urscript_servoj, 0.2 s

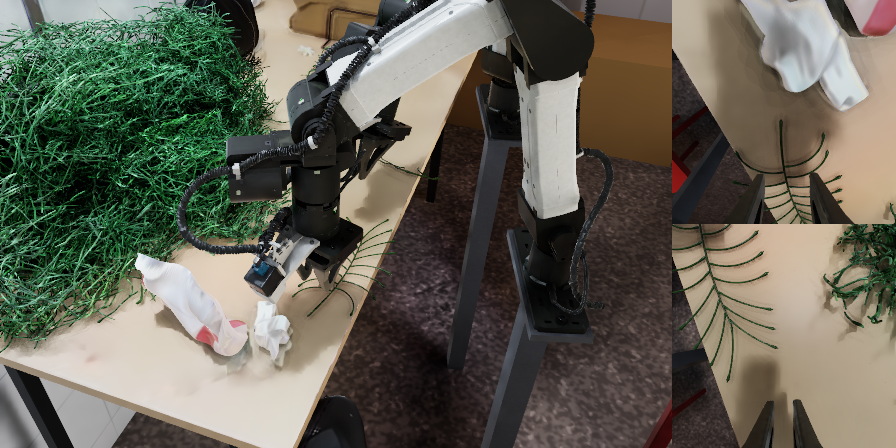R joints 47 102 68 -32 -2 -7, 274 75 70, 25 33 -91, 82 -58 1, 14. L joints 11 104 72 -57 0 -45, 321 296 52, 1 1 -100, 83 -55 1, 32. Camera 258 886 646, 5 -76 -65, -100 -6 0
servoj([0.8244, 1.7733, 1.1848, -0.5554, -0.0391, -0.1232]) # right
rq_move(217) # right
servoj([0.1980, 1.8163, 1.2608, -0.9992, -0.0050, -0.7878]) # left
rq_move(168) # left

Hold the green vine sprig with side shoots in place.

servoj([0.8351, 1.7863, 1.1728, -0.5361, -0.0541, -0.1346]) # right
rq_move(221) # right
servoj([0.2053, 1.8276, 1.2619, -1.0170, -0.0013, -0.7997]) # left
